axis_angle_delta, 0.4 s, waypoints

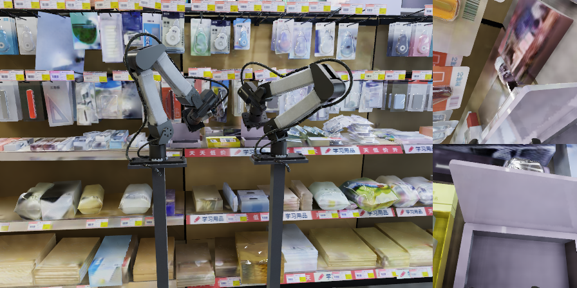R 207 -175 83, 74 -7 -66, 4 -99 15, 38. L 257 105 94, 87 21 -44, -33 -42 -85, 36. Camera -1194 157 329, 97 -12 -22, -12 -99 0

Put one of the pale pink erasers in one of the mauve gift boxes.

right position: -0.1 -0.2 -0.3; rotation: -0.59 0.77 0.26 0.8; gripper: 3.7
left position: -1.8 2.2 0.0; rotation: -0.84 -0.11 0.53 24.0; gripper: 3.6
